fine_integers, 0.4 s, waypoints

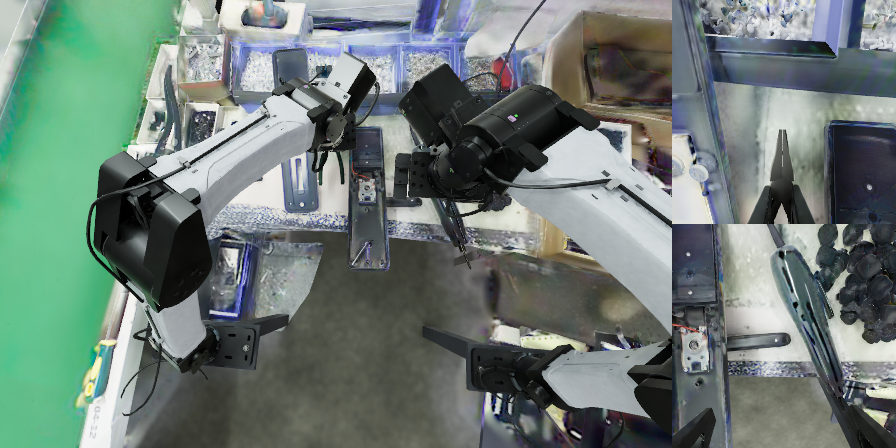R 302 -98 153, 20 -1 -98, 0 -100 1, 94. L 434 91 65, 41 5 -91, 11 -99 -1, 16. Camera 106 28 639, 24 6 -97, 8 -100 -4
30211,-9795,15270,31175,-59,3085,9400,43396,9106,6549,-30375,-1628,-6547,1588

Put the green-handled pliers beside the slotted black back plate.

30223,-9787,15272,31177,-61,3092,9426,44145,8734,2195,-30455,-1400,-6458,0
